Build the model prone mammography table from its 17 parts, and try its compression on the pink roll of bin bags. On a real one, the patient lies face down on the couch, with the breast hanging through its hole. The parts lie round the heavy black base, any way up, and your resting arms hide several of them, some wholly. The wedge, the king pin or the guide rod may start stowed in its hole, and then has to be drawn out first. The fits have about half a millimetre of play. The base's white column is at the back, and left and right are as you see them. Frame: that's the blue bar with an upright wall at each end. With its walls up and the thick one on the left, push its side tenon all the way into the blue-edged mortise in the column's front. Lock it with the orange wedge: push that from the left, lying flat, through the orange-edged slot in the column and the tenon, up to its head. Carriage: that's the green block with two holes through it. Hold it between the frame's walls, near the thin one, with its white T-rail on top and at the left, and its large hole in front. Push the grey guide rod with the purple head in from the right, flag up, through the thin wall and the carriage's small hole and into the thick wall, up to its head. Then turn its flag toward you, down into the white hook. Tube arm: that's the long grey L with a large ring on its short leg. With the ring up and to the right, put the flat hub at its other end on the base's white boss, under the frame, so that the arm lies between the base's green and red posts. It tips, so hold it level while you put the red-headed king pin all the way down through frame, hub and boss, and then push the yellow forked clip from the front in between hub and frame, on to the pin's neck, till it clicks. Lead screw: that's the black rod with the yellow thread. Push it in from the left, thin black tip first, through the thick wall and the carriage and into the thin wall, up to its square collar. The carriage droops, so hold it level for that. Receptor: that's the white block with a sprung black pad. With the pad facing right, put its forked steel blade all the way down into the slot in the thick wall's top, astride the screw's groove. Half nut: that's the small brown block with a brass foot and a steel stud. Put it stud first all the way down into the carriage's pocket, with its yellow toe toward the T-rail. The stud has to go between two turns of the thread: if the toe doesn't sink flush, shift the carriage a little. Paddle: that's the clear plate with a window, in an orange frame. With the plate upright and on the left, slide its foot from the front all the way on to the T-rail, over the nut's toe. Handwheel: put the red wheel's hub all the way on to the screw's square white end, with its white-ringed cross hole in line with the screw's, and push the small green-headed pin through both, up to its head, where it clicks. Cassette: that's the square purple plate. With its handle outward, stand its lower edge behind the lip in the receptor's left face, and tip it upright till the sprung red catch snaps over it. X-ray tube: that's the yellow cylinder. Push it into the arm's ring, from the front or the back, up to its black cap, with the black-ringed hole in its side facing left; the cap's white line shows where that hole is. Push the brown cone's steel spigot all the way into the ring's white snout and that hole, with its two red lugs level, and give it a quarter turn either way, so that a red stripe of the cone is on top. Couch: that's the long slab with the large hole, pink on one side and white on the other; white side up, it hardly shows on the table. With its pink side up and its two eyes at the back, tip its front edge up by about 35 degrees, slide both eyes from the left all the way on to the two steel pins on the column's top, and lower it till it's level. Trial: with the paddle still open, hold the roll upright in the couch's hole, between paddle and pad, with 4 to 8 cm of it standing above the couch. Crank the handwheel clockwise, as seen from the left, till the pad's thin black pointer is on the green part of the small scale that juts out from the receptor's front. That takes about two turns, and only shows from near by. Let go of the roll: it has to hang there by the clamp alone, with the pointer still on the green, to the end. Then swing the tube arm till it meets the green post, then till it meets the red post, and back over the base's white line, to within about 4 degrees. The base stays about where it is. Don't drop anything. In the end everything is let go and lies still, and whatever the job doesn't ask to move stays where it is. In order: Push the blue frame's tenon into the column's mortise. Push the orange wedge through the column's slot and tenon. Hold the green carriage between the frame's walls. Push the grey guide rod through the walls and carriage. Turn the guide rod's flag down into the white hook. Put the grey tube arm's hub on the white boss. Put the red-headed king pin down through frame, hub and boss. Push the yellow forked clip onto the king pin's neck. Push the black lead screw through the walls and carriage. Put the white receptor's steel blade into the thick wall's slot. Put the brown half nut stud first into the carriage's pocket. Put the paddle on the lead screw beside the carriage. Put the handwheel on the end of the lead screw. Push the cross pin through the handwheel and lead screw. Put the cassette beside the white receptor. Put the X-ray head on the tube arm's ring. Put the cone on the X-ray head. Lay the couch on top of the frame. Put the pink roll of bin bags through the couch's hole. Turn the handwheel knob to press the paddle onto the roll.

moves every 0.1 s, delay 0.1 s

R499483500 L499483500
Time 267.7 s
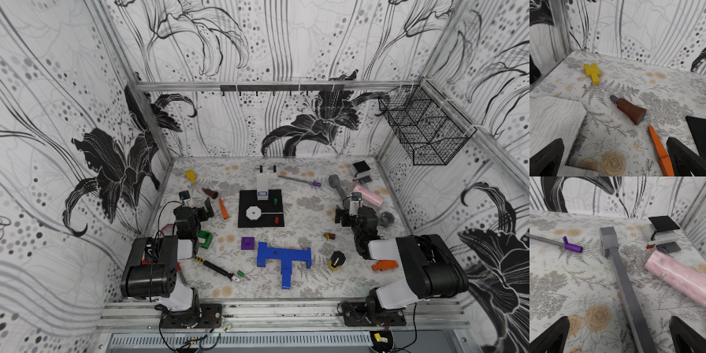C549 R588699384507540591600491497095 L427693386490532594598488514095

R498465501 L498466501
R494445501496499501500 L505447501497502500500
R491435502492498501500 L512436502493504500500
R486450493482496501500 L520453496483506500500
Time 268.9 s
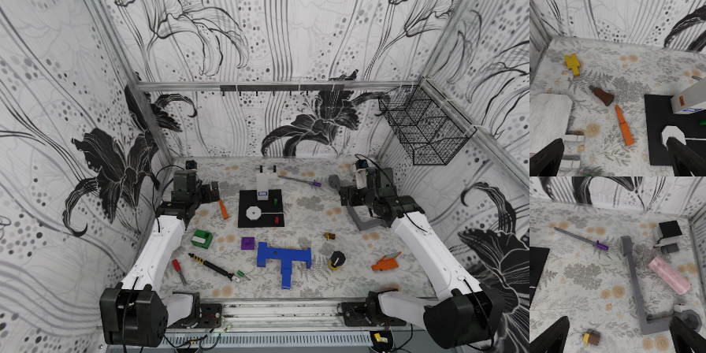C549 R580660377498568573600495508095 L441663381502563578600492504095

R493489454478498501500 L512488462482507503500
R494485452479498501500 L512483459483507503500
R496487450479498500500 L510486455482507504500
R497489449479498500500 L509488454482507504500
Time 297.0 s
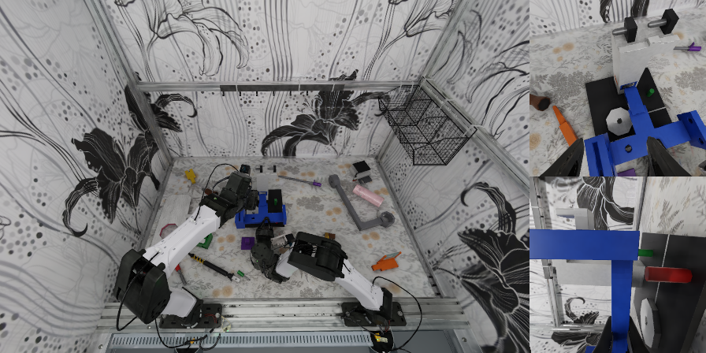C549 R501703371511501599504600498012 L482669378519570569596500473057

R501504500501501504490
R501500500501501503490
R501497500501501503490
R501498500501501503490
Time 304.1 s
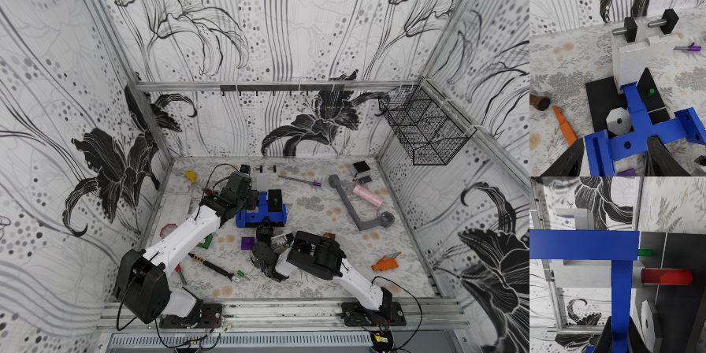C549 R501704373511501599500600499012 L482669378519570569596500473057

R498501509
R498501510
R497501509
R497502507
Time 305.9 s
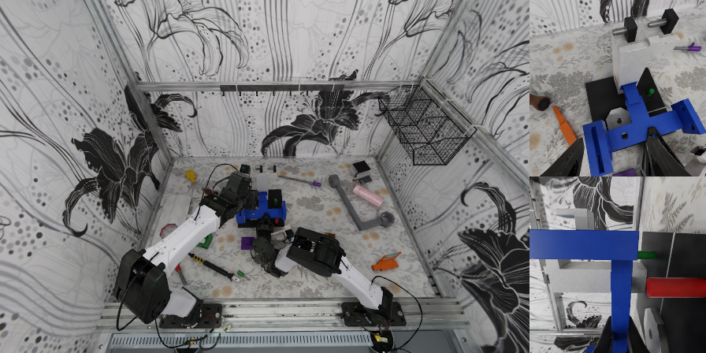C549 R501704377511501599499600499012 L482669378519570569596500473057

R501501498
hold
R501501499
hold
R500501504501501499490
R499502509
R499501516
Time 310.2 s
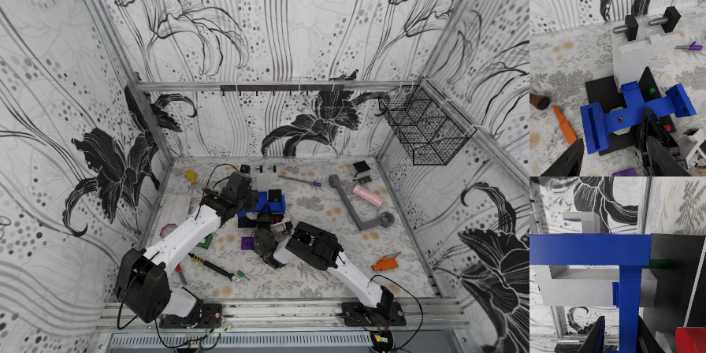C549 R502704386512499599500600501029 L482670379518572568597500475057

R496490475499486488500 L472513518482484499500
R498486480500483486500 L472515512481484498500
R500484483500482484500 L472518508480484498500
R497482482500482482500 L471523505479483498500
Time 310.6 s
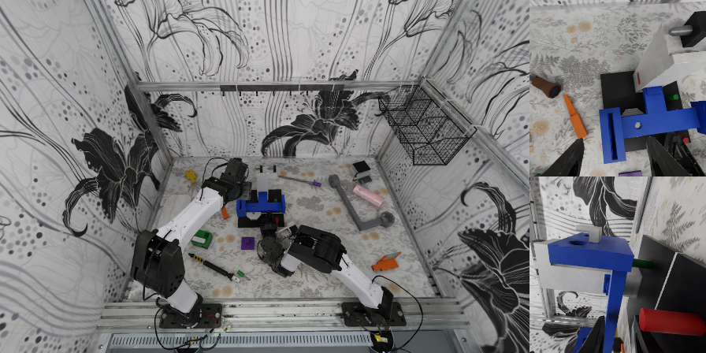C549 R504706379503501600512599499029 L475674386509580559599497489057

R494480481500482481500 L472525503479483498500
R492479483500484480500 L471528499479483498494
R492480484500486478500 L472529497479483498494
R492484486499488475500 L472530495480482498488
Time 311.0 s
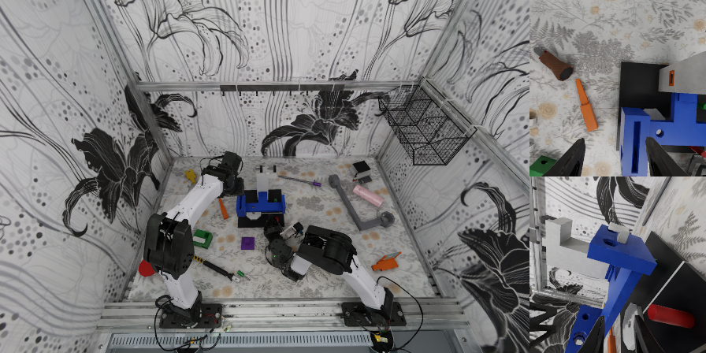C549 R506702374486504599533594501029 L465682390500591541600496509054

R492487486498490473500 L472531495480482498491
R493489487497492473500 L473534493481482498492
R495491487497494473500 L474536493481483498500
R497495489497496478500 L481528492485487499500
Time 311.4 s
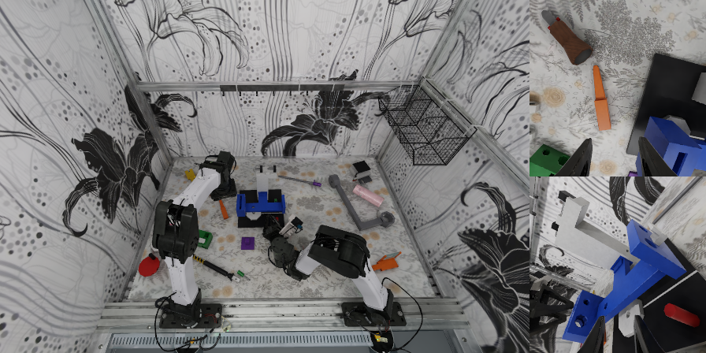C549 R505698372480509598554584503029 L456693391496597524596498527041

R500496489497497476500 L488530495490491499500
R502495489497497474500 L493533497494494499500
R502493491498498480500 L495526497496496499500
R504489491498498480500 L495520496496497500500
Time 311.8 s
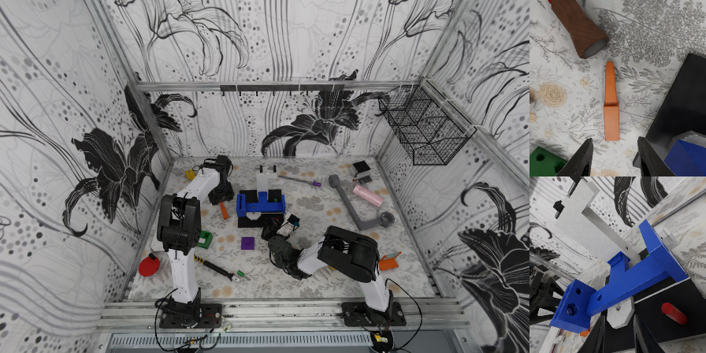C549 R505697370480516597571571503029 L453702391495599515594500535040

R506489490498499477500 L496510497497498500500
R508485488497499474500 L497504497
R510481487498499473500 L497504496497498500500
R512481487498498472500 L496504495497498500500
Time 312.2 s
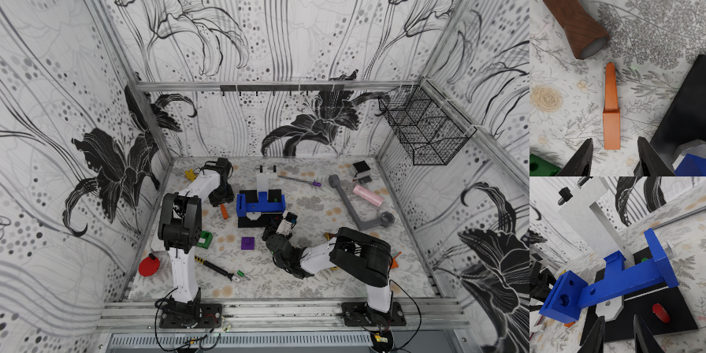C549 R506695368482523596584554503029 L453705391495599515594500535040

R514481488498498471500 L496504495497498500500
R516482487498498472500 L497504496497499500500
R516482488499499474500 L499503496
R514484489499499478500 L500502497
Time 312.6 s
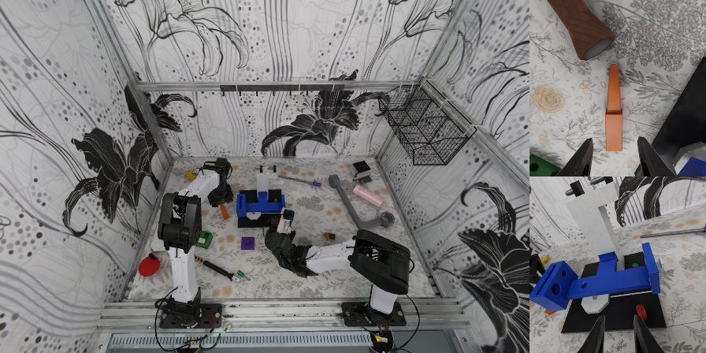C549 R510690365486530594595530505029 L452706391495599514593500537040

R513486490500499482500 L501500498
R511486491500500486500
R510484492501500488500
R509483493501500490500
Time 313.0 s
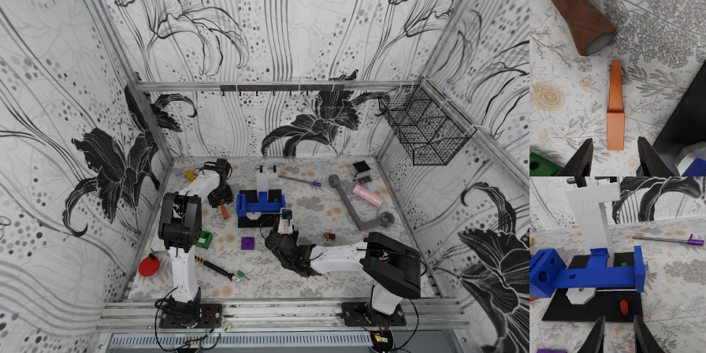C549 R513689362490534593599512506029 L452706390495599512593501537040

R508481493501500491500
R507481494502500493500
R505482495502500495500
R504484496502501498500
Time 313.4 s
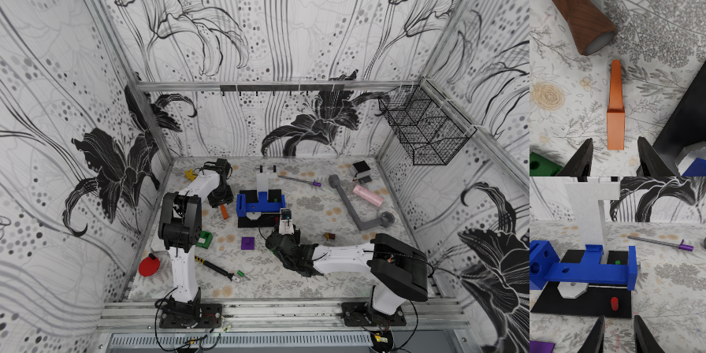C549 R515688361492536593600503508029 L452706390495599512593501537040

R502485497
R501485497
R500484497503501502500
R500483497503501502500
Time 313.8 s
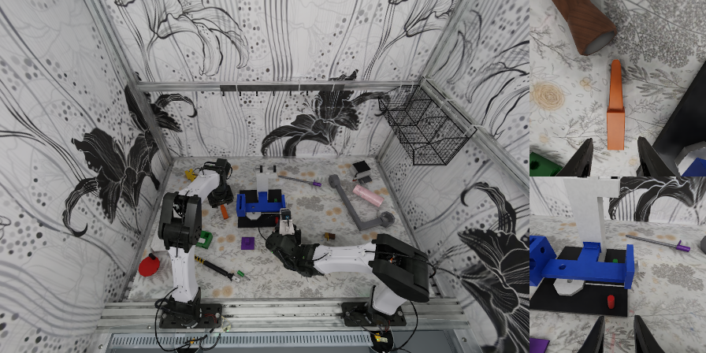C549 R516688361493537593600499508029 L452706390495599512593501537040

R500485498503501502500
R500490500
R501498500
hold
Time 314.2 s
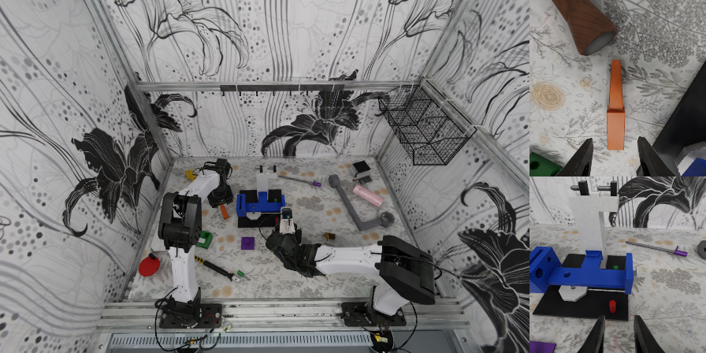C549 R516684360493534594600501507029 L452706390495599512593501537040

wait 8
L499509501
L499516502
L499520501
L498523499
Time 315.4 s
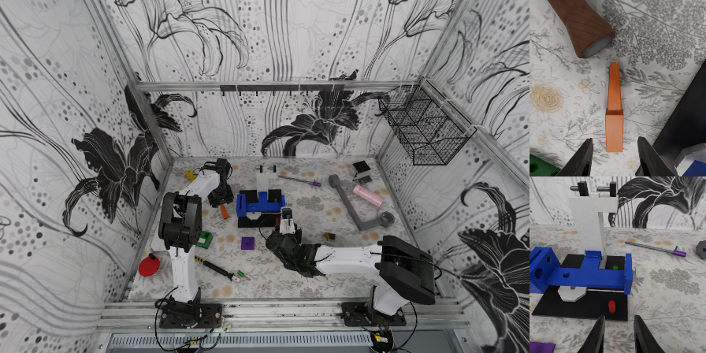C549 R516684360493534594600501507029 L452707391495599513593500537040

L498522498
L498520499
L498517499
L498516498
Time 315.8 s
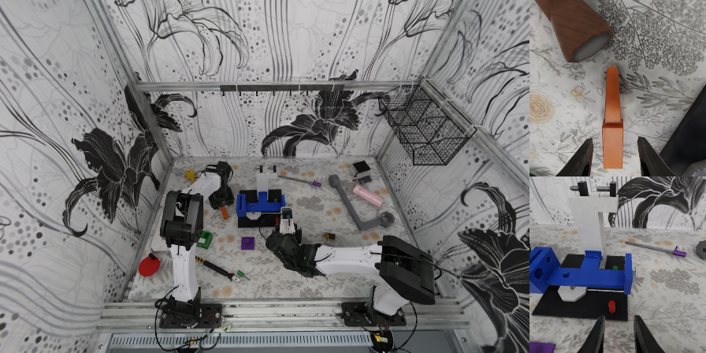C549 R516684360493534594600501507029 L452711391495599512593500537040

L497516497
L497517497
L497516496
L497513496
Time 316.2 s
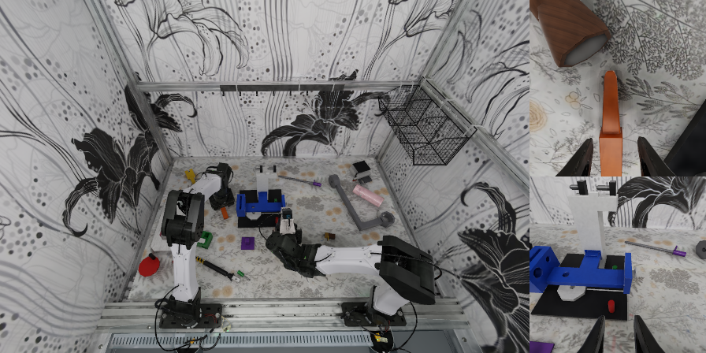C549 R516684360493534594600501507029 L452714392495599513593500537040

L497510496
L497508496499500501460
L497508495499500501460
L497507495499500501479
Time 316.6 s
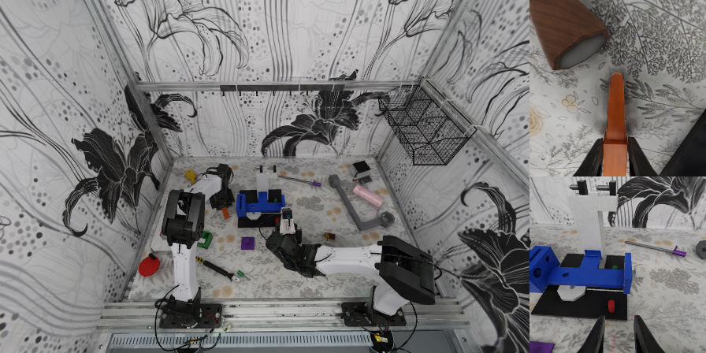C549 R516684360493534594600501507029 L452715392495599513593500537021

L497507495499500501479
L497507495499500501479
L497507495
L497507495
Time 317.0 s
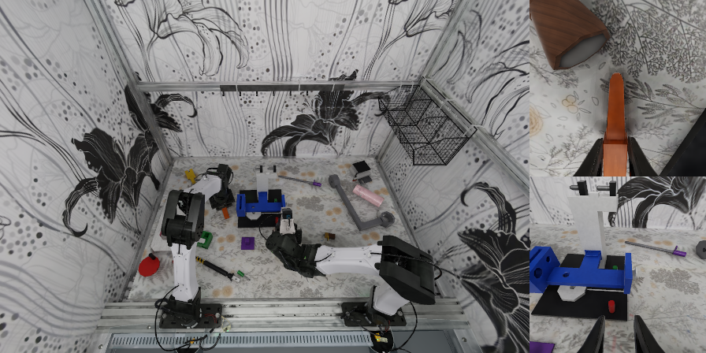C549 R516684360493534594600501507029 L452715392495599514593499537021

L497507495
L497507495
L497507495
L497507495
L497507495
L497507495
L497507495
L497507495
L497507495
L497507495
L497507495
L498495498499500500490
L500482501500500500490
L500467502500501500490
L500452504
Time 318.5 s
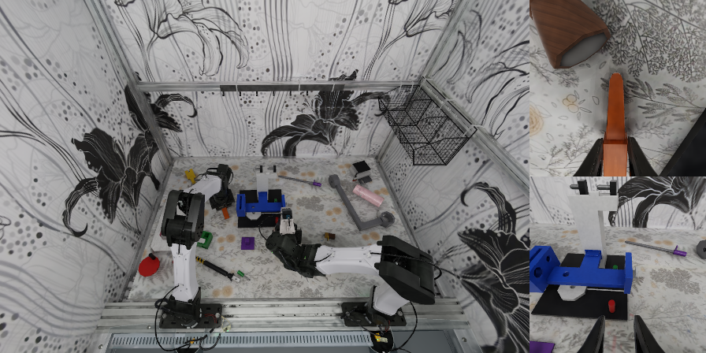C549 R516684360493534594600501507029 L452715392495599514593500537021

L500450509501509500490
L500453509500516500490
L499464509499522500490
L499477509498524501490
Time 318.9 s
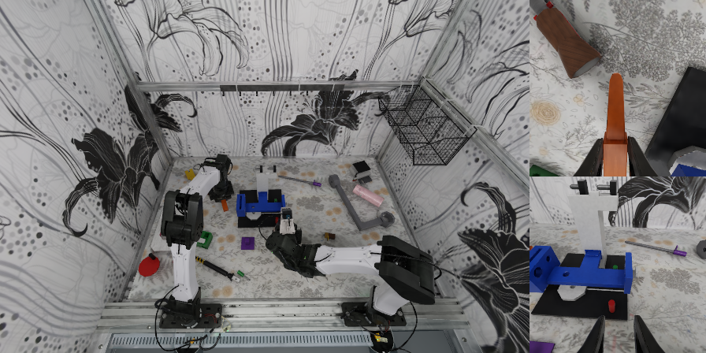C549 R516684360493534594600501507029 L452703396496599516596499529021

L499491509496526501490
L499499510496527501490
L499501511497527501490
L500499512499527501490
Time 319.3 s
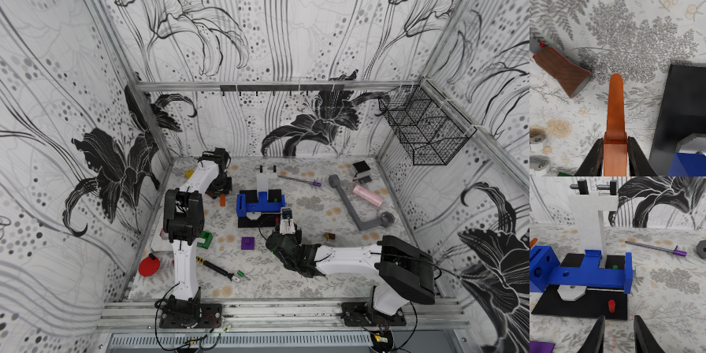C549 R516684360493534594600501507029 L452701400498599514600501506021

L501503515500527500490
L501507515501526500490
L500507512501520499490
L500507508501514499490
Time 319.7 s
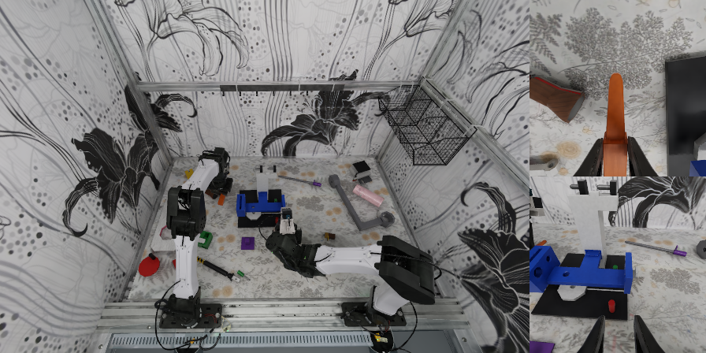C549 R516684360493534594600501507029 L451705403500599512598502483021

L501504508502508499490
L502504508503505499490
L502505506503503499490
L502507504502502499490
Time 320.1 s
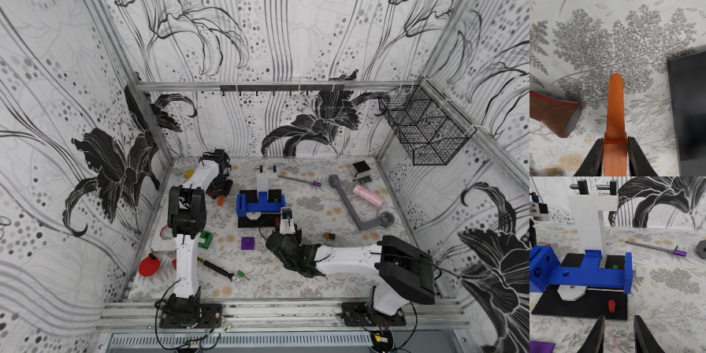C549 R516684360493534594600501507029 L451708404501599512597502475021

L502508502
L502507503
L502507503
L502504503
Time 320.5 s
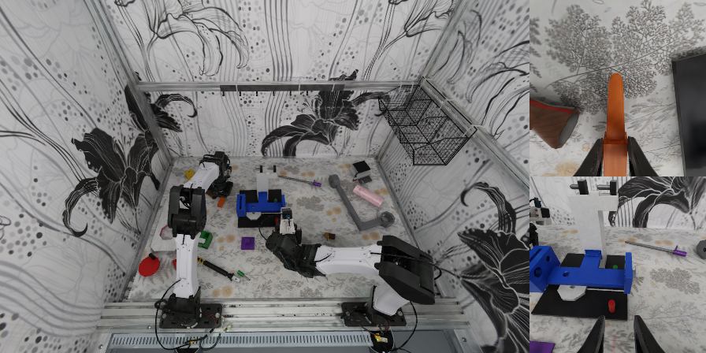C549 R516684360493534594600501507029 L451710404501599512597502475021

L502502503
L502500503
L502499502
L502499502
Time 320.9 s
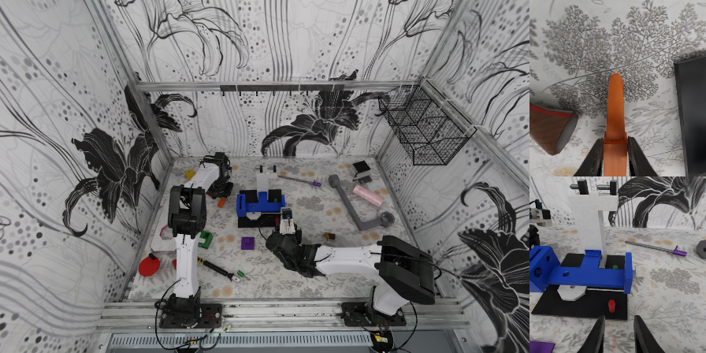C549 R516684360493534594600501507029 L451712404501599513597502475021

L502499502
L502499501
L502499501
L501498502
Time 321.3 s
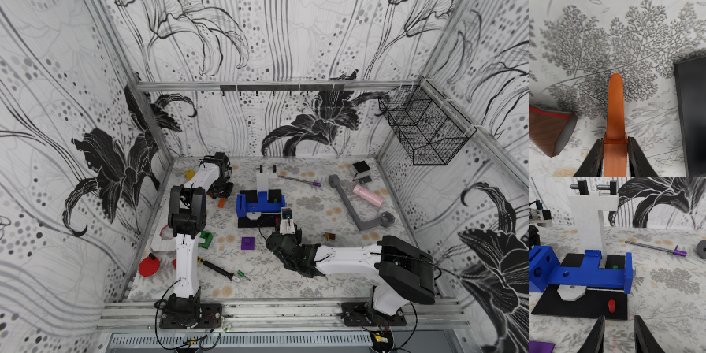C549 R516684360493534594600501507029 L451712404501599512597502474021

L501498501
L501498501
L500498501
L500498501
L500502501499501500490
L501507500498501500490
L501510500497501500490
L501512499496501499490
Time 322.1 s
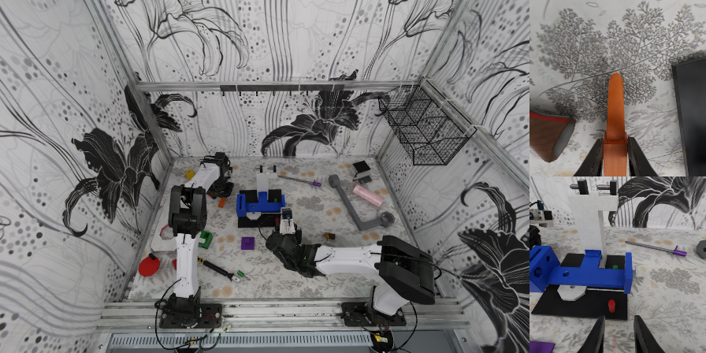C549 R516684360493534594600501507029 L451713405502599512596501473021

L501507500
L501502500
L500500499499500500515
L499500499499499500515
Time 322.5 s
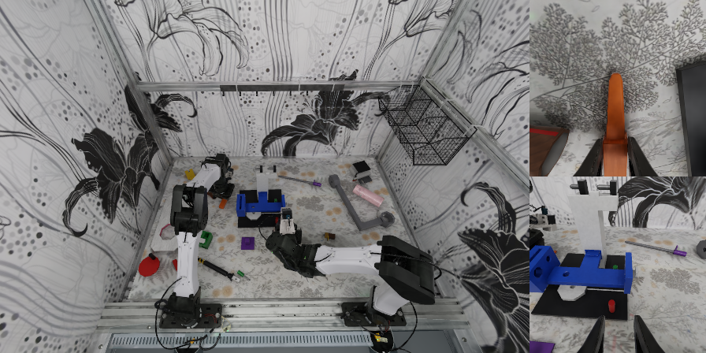C549 R516684360493534594600501507029 L452715405503599510596500472021

L499500499499499500513
hold
hold
L499500498
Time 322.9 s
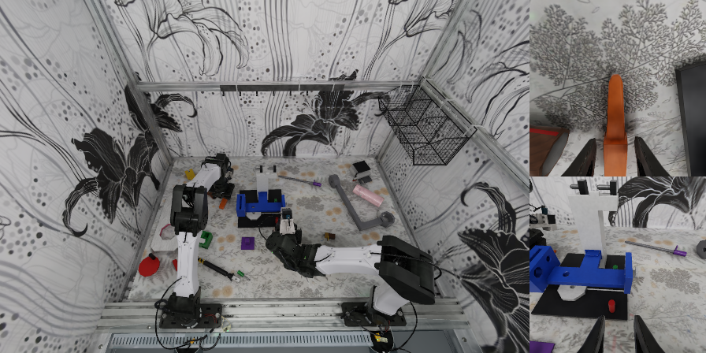C549 R516684360493534594600501507029 L452715405503599510596500472034

L498487498501499500500
L498474498502499499500
L496472502510499496500
L494472507518498494500
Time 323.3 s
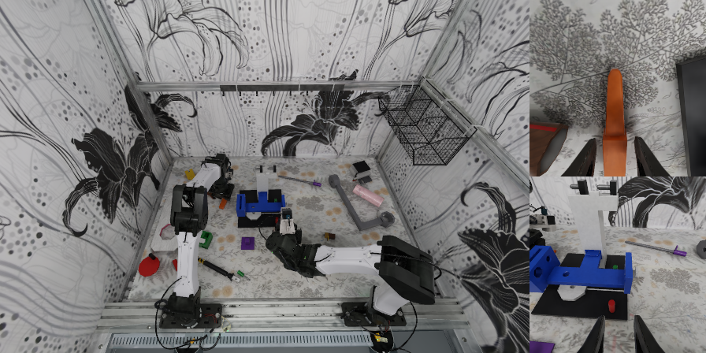C549 R516684360493534594600501507029 L452715404503600509596499472034

L493474507524498492500
L494475513529498491500
L496477516533499491500
L497478515534499491500
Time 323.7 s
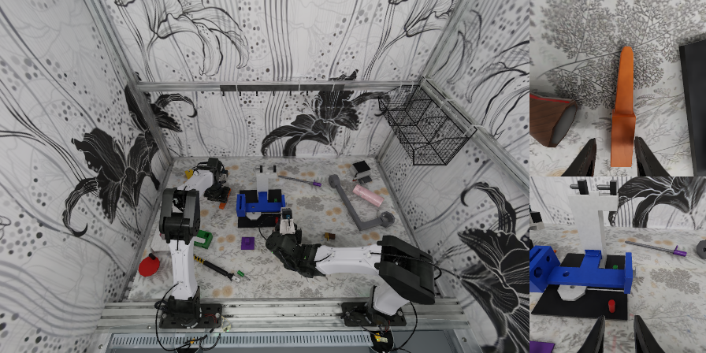C549 R516684360493534594600501507029 L449713400509597521597497475034

L497476512535500491500
L496474508536500492500
L496473502536500492500
L496472498536500493500
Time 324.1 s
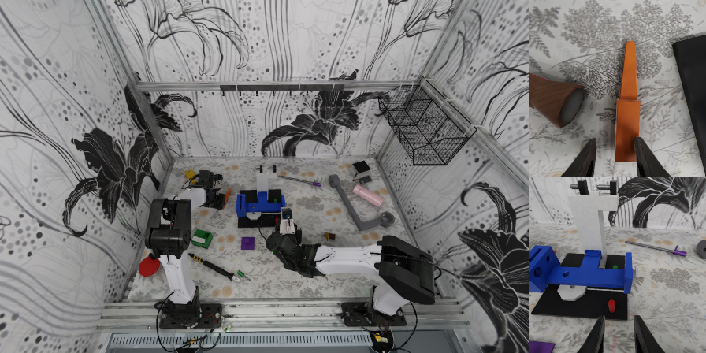C549 R516684360493534594600501507029 L447714398515590541597495475034

L497470493536501494505
L498469489537501495505
L500465489537502495500
L502462494536502496500
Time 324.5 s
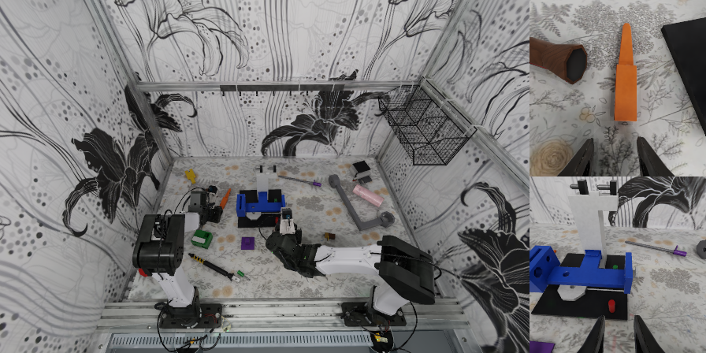C549 R516684360493534594600501507029 L445715387520575562597495475039

L502460499534502497500
L503462506527501498500
L503468513522501498500
L504473518518501498500
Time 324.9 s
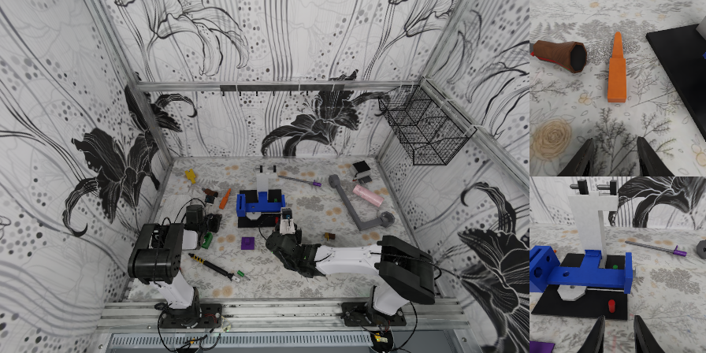C549 R516684360493534594600501507029 L445714382522563574596498473039

L505482515514501499500
L505492511509501499500
L506493510508500499500
L505492511509500499500
